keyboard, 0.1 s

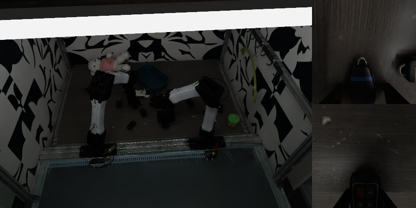R 53 1116 825, -1 99 14, 99 0 10, 41. L -137 1123 981, 16 99 3, 23 -1 -97, 62. Camera 1138, 0 75 66, 100 0 0

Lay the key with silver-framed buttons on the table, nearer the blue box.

R> z26 L> x1
